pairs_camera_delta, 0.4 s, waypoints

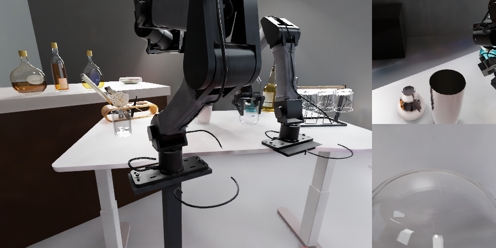R 299 -54 900, 13 99 -10, 95 -9 30, 91. L -31 -256 652, 38 -7 92, 92 12 -37, 92. Camera 276, 0 -95 -30

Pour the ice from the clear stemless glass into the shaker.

R: position x=+12 y=-2 z=-28 rotation rx=-7.1 ry=+0.8 rz=-3.2 grip=+1 | L: position x=+0 y=+0 z=+0 rotation rx=-0.1 ry=+0.1 rz=+0.0
